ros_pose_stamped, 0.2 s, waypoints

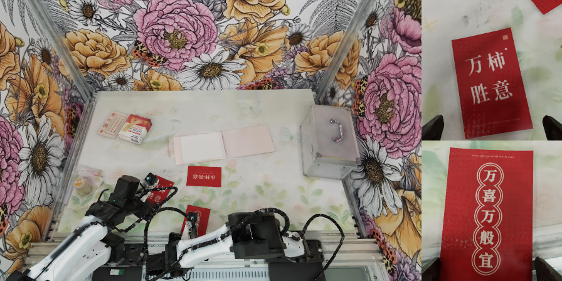R 47 48 14, 51 -9 -86, -19 -98 -1, 95. L 184 212 55, 47 -25 -84, -58 -81 -8, 94. Camera -150 -13 966, 54 -1 -84, -2 -100 0
right_pose: {position: {x: 0.0474, y: 0.0477, z: 0.0136}, orientation: {x: 0.959, y: -0.093, z: 0.266, w: 0.020}}
right_gripper: {position: 0.0949}
left_pose: {position: {x: 0.1843, y: 0.2118, z: 0.0553}, orientation: {x: 0.911, y: -0.303, z: 0.275, w: 0.046}}
left_gripper: {position: 0.0945}

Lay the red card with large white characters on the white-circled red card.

right_pose: {position: {x: 0.0456, y: 0.0449, z: 0.0087}, orientation: {x: 0.961, y: -0.098, z: 0.257, w: 0.023}}
right_gripper: {position: 0.0954}
left_pose: {position: {x: 0.1833, y: 0.2129, z: 0.0461}, orientation: {x: 0.916, y: -0.286, z: 0.279, w: 0.034}}
left_gripper: {position: 0.0954}
